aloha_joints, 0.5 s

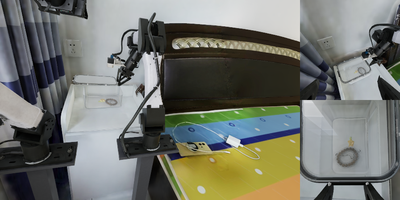R joints -1 120 102 -76 -30 -94, 386 -101 123, -6 50 -86, 100 6 -3, 45. L joints -21 55 86 -57 -1 0, 248 90 422, 85 -31 -43, -34 -94 0, 92. Camera -413 -2 431, 84 -31 -44, -28 -95 14
[-0.372, 0.959, 1.503, -0.993, -0.014, -0.002, 1.00, -0.015, 2.091, 1.776, -1.334, -0.518, -1.647, 0.49]

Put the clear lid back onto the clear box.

[-0.372, 0.959, 1.503, -0.993, -0.014, -0.002, 1.00, 0.056, 2.056, 1.784, -1.321, -0.275, -1.565, 0.00]
